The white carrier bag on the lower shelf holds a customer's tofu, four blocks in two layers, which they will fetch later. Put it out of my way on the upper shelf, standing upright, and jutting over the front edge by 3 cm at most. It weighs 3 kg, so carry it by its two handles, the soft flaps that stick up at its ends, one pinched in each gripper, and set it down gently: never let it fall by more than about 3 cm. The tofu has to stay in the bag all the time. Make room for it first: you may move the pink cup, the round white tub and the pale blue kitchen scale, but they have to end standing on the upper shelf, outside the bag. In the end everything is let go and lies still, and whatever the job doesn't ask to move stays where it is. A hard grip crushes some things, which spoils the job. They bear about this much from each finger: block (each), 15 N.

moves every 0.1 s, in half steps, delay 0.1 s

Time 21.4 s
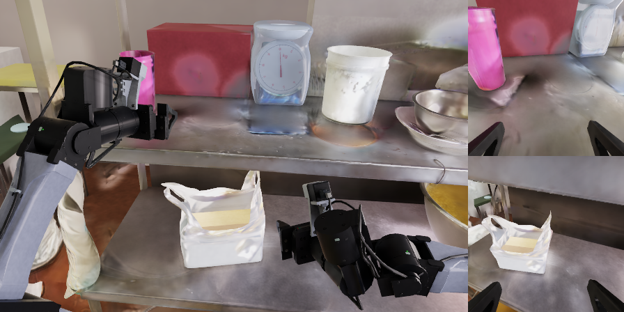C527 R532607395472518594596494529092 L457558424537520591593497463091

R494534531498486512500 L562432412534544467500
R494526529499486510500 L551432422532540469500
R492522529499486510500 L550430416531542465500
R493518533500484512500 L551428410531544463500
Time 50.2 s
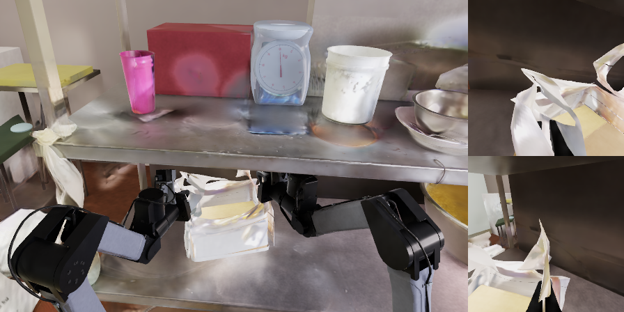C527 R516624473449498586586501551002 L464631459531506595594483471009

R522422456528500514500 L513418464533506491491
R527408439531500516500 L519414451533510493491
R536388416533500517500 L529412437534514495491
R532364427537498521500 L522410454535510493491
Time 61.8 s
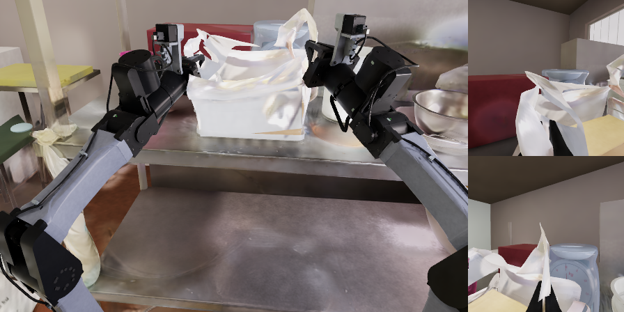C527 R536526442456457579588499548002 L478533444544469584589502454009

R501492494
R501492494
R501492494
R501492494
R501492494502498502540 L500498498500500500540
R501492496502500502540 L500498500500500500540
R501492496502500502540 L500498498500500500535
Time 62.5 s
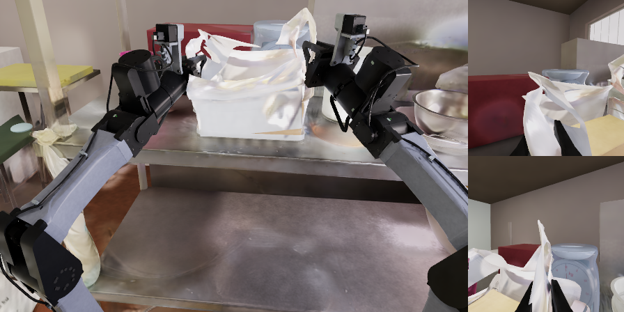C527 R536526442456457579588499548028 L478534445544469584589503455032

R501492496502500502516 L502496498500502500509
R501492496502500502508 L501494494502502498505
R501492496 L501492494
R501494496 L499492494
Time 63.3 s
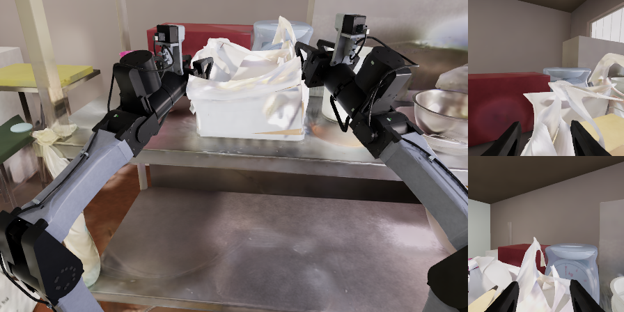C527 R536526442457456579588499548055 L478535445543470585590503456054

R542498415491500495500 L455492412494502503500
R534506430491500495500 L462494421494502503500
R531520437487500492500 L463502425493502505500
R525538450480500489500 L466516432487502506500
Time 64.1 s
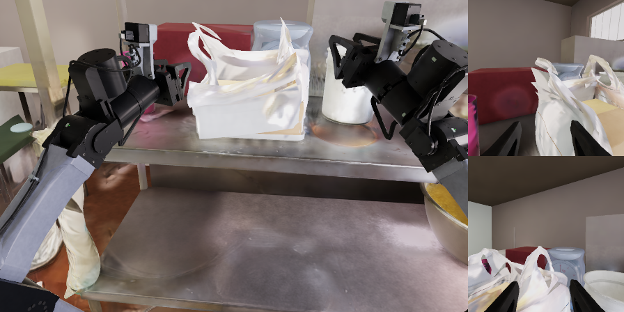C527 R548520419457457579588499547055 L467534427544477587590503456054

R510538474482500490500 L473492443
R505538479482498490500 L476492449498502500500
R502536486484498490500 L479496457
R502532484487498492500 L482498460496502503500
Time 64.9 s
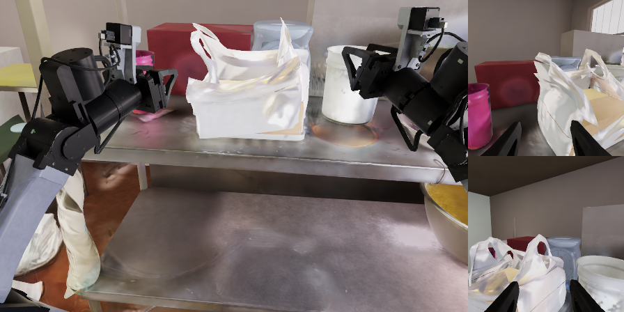C527 R552524412456465582588499547055 L462534417544483588590503456054

R506514475493498497500 L485488464502504500500
R503512481493498497500 L487488468
R500512488495498497500 L490488471
R499512494495498497500 L495490477
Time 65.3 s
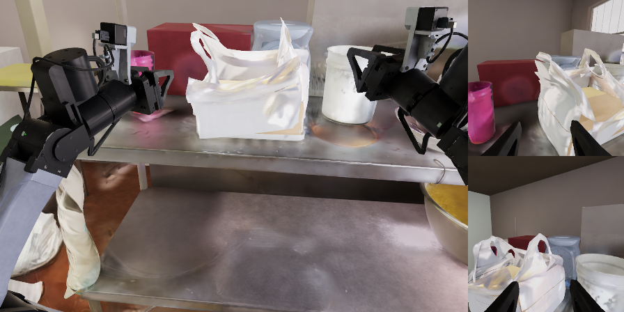C527 R553524409456465583588500547055 L461534415544483588590503456054

R497514496495498497500 L495488477
R497514496495498497500 L495486479
R497514496495498497500 L497488478
R497512496495498497500 L497488480
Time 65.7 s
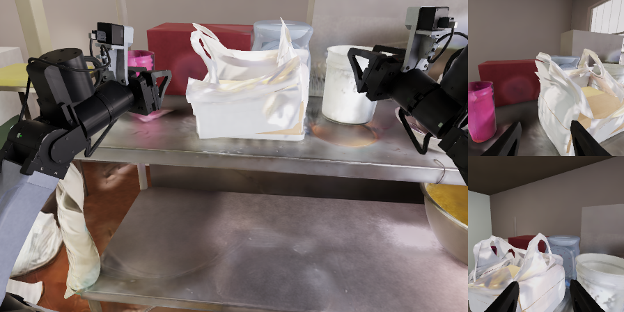C527 R553524409456466583588500547055 L460534413544483588589503455054

R495510497 L498492486
R496508501 L499494492
R494506501
R496504503 L502504502
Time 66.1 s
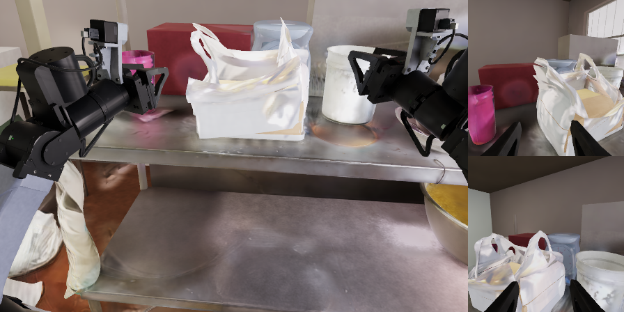C527 R553525408455468583588500547055 L459532411546481587589503454054

R496502501 L501504504
R496502503 L501504504
L499502504
L501502504
L501502504
L501502504
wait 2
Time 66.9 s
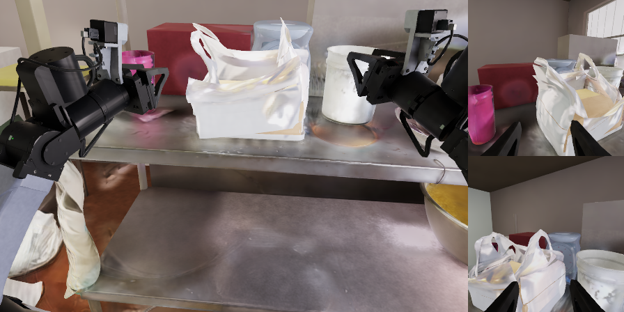C527 R553525408455468583588500548055 L459532411546481587589503454054

L500502502
hold
hold
hold
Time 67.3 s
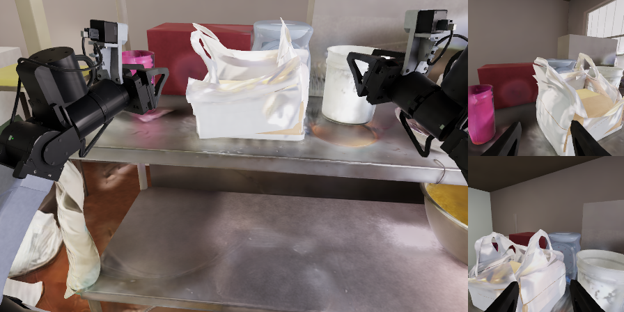C527 R553526408455468583588500548055 L459532411546481587589503454054

hold
hold
hold
hold
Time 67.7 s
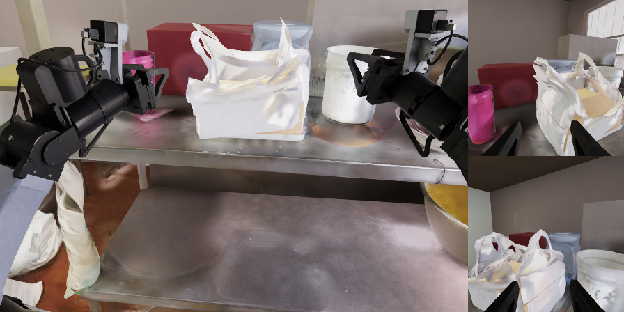C527 R553526408455468583588500548055 L459532411546481587589503454054

hold
hold
hold
hold
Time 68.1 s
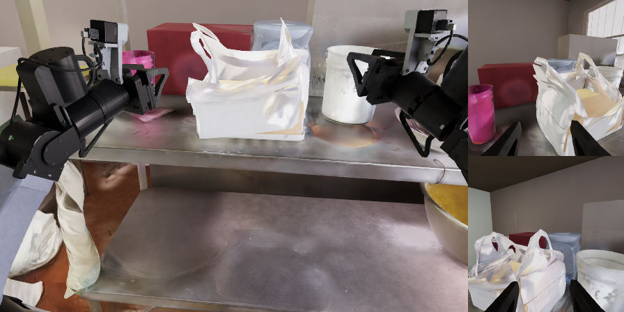C527 R553526408455468583588499548055 L459532411546481587589503454054

done
